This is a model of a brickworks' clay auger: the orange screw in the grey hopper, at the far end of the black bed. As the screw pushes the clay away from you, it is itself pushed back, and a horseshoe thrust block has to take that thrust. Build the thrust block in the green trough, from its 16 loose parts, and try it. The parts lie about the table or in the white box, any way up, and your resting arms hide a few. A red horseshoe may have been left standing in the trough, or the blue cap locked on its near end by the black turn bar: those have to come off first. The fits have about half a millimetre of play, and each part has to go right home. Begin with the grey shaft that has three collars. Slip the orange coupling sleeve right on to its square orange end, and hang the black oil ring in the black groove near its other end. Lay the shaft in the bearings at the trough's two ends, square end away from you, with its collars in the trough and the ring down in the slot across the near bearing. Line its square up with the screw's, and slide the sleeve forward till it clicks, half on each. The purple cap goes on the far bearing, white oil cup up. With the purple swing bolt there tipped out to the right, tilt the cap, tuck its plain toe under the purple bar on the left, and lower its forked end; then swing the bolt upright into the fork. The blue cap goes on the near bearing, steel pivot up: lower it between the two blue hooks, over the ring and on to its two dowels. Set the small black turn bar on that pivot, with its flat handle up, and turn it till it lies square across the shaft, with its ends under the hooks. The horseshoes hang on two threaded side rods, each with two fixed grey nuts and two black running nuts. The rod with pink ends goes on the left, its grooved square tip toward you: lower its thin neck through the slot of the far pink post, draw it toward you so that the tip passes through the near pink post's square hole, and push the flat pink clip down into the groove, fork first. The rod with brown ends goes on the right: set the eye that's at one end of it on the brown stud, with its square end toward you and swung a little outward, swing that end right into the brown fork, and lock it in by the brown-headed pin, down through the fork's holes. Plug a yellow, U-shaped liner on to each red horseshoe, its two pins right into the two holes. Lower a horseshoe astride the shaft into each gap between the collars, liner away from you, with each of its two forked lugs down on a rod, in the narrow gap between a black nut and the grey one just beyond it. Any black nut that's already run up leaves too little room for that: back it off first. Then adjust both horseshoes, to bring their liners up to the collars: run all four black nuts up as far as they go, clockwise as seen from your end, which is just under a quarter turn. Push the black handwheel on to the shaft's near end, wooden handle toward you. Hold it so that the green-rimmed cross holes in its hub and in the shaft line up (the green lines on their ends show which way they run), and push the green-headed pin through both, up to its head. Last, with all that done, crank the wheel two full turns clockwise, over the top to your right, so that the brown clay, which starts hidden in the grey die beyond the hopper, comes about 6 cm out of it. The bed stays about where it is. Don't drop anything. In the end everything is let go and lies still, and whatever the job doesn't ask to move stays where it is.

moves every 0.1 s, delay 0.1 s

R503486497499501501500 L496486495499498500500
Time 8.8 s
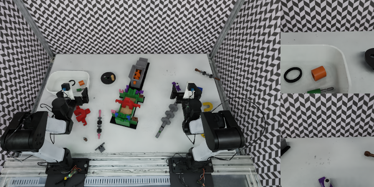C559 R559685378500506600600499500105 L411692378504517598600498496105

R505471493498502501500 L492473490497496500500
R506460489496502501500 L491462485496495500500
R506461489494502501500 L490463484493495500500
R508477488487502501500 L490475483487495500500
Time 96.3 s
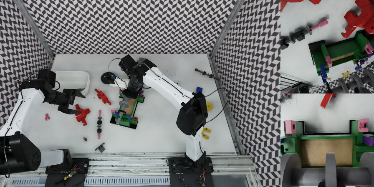C559 R482681358470595510525498597010 L430679344554582519525463589066

L511500493518515517500
L511499495518514517500
L512499496519514517500
L512498497519514517500
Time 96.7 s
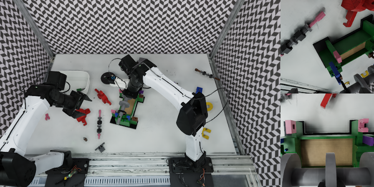C559 R482681358470595510525498597010 L438678339546586521547456576066

L512497498520513517500
L511497499520513517500
L511496500521513516500
L511495502521512516500
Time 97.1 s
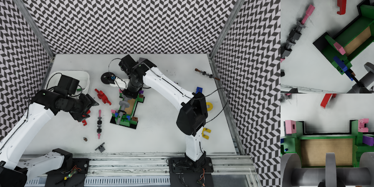C559 R482681358470595510525498597010 L446677335539588527569453555066

L512495502521512516500
L512493503522512515500
L512491504523512515500
L513490506523511514500
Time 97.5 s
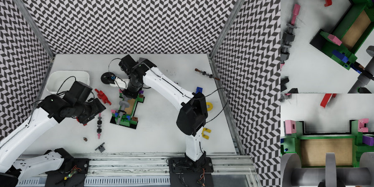C559 R483681358470595510525498597010 L454676331532588534584456533066

L514490507523512515500
L515491508522512515500
L516491508522512515500
L516488508523512514500
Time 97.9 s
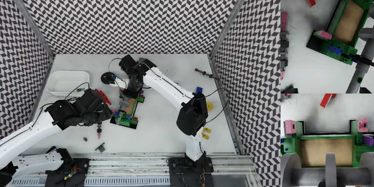C559 R483681358470595510525498597010 L460676328526587541594467510066

L517484508524512512500
L517482508525512511500
L517482507524512511500
L511483510519507508500
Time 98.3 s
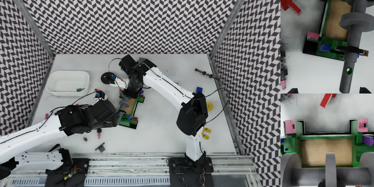C559 R483681358470595510525498597010 L466675326524583550597478490066

L509483510518506506500
L508484510517506505500
L509485508517506505500
L509486507515505504500
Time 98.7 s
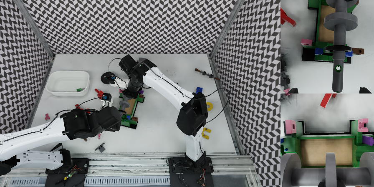C559 R483681358470595510525498597010 L469674325523580556597487478066

L507487508514504504500
L506487507513504504500
L507487506513505504500
L507488505513506504500
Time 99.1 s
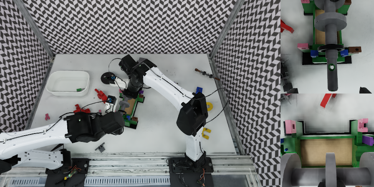C559 R483681358470595510525498597010 L471673324523577559595495470066

L505488506512503502500
L503488508510501500500
L501490509508499499500
L501490510507498499500
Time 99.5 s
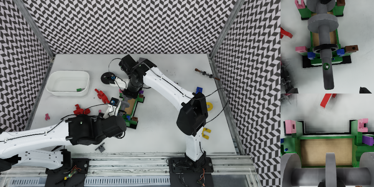C559 R483681358470595510525498597010 L472673323524575561594499465066

L501491509507498498500
L501491509507498498500
L500492508506498498500
L500494505504498499500
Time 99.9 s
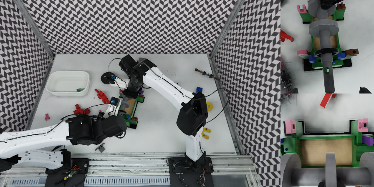C559 R483681358470595510525498597010 L473671324524572565594500466066

L499497503
L499498501
hold
hold
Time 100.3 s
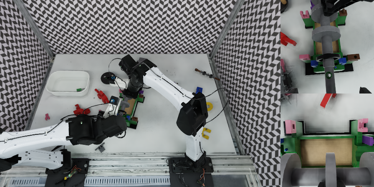C559 R483681358470595510525498597010 L473670325523571567594501467066

hold
R500503499
R500506498
R500505499
R498501501
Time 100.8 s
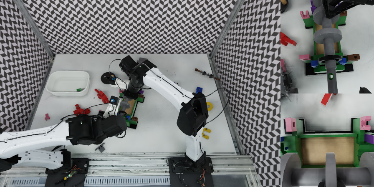C559 R484683357471595508525499597010 L473670325523571567594501467066

R497498503
R497498503
R497498502
R498498502
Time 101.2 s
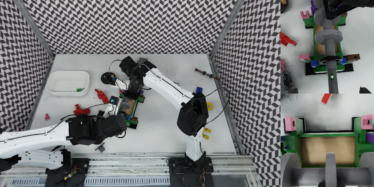C559 R483683358470595509525499597010 L473670325523571567594501467066

R498498501
hold
hold
hold
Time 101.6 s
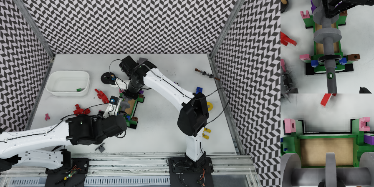C559 R483682358470595510525498597010 L472670325523571567594501467066

hold
R499502499499500500491
R497502499498500500491
R498502499
R498502499
R498502499
R498502499
R498502499
R498502499
R498502499
R498502500
R498502500
R498503499
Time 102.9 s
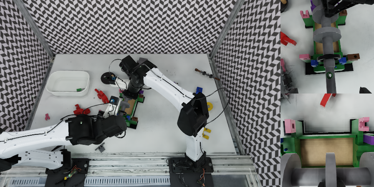C559 R483681358469595510526498597010 L472670325523571567594500467066

R499505499
R499505499
R499503499
hold
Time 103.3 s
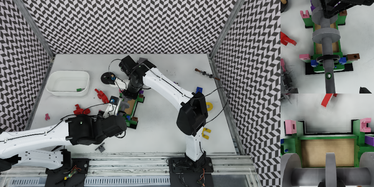C559 R482683358470595509526499597010 L472670325523571567594500467066

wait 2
R500502500
R500505500
R500508500
R500509500
R500511500
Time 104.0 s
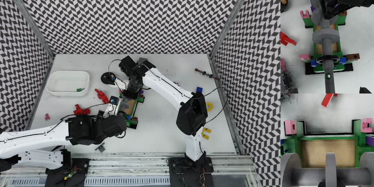C559 R482684358470595508526500597010 L472670325523571567594500467066

R500510500
R500510501
R500510501
R500510501
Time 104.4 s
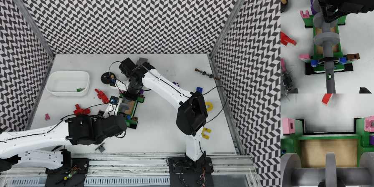C559 R482687358470595508526500597010 L472670325523571567594500467066

R499509501
R500509501
R499508501
R500508501
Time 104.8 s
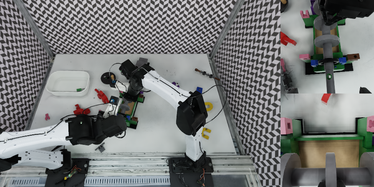C559 R482690358470595507526500597010 L472670325523571567594500467066

R500508501
R500509501
R500508501
R501509501
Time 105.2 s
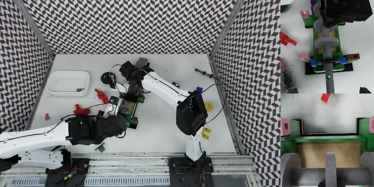C559 R482692358470595507526500597010 L472670325523571567594500467066

R500509501
R501509501
R501509501
R501510501
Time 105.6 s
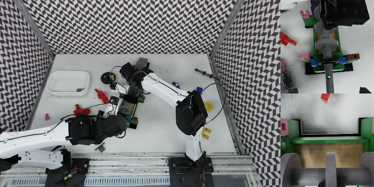C559 R482694358470595507525501597010 L472670325523571567594500467066

R502510501
R502511501
R501511502
R501510502
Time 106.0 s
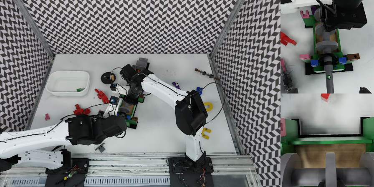C559 R482697357470595507526501597010 L472670325523571567594500467066

R501510502
R501512502
R502510501
R502508501
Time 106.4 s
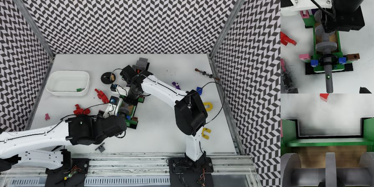C559 R482698358469595508526500597010 L472670325523571567594500467066

R501506501
R502506501
R502506501
R502505501
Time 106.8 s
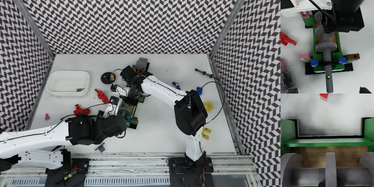C559 R482699357469595507525501597010 L472670325523571567594500467066

R501502502
R500502502
R500500500500500500491
hold
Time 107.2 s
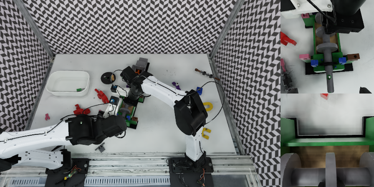C559 R482699357469595508525500597010 L472670325523571567594500467066

hold
hold
R500500501
R501501502
R501501502
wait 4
R500501501500500500514
R499500501500500500512
R499501500500500500510
R502501498
R503502497
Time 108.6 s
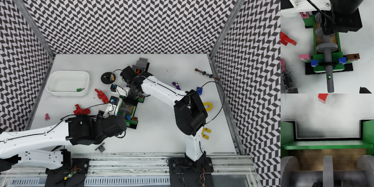C559 R481699358468594509525499597021 L472670325523571567594500467066

R503502497
R503502497
R503502497
R502501497
R502501498
hold
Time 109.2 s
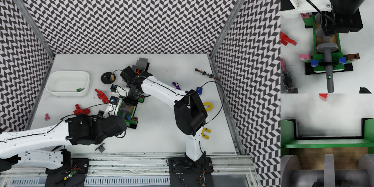C559 R482699358469595508525500597021 L472670325523571566594500467066

hold
hold
hold
R499499500500500500479
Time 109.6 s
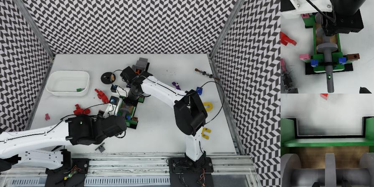C559 R482699358469595508525500597015 L472670325523571566594500467066

R499500500500500500479
R499499501500500500491
R500499501500500500491
R500499501500500500491
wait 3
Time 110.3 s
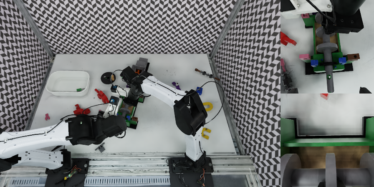C559 R482699358470595507525500597010 L472670325523571566594500467066

hold
R500497501502500505491
R502494502503500509491
R501495501503500510491
R501495502504500512491
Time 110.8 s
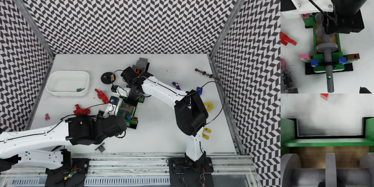C559 R482699358466594508525500597010 L472670325523571566594500467066

R501495502504500512491
R501498501503500512491
R501500501503500511491
R501501501502500509491
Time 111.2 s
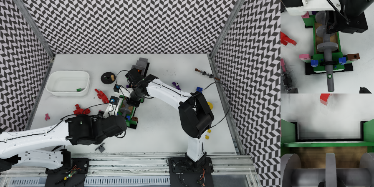C559 R483700358457590511525500597010 L472670325523571566594500467066

R500500500500500500491
R500500500500500500491
hold
hold
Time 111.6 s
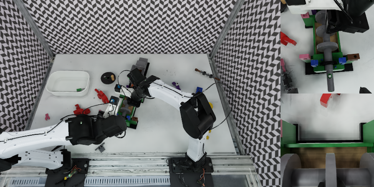C559 R483699358456589511525501597010 L472670325523571566594500467066

hold
R500500500501500500514
R500501500501500500512
R501501501501500500509
R501501501
